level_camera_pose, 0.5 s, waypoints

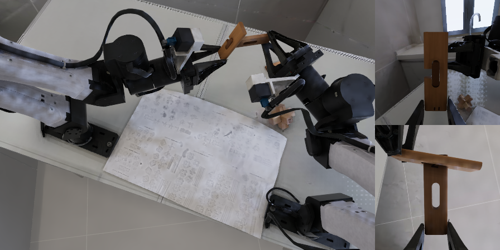R 168 452 367, -59 -16 79, 17 -98 -7, 27. L 64 476 348, 96 -4 29, 29 11 -95, 27. Camera 715, 0 93 38, 100 0 0
R542613342441484579517402493027 L516619337596496529529511405027

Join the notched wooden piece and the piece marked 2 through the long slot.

R540617341444479580533405498000 L516620337595497530530511405000
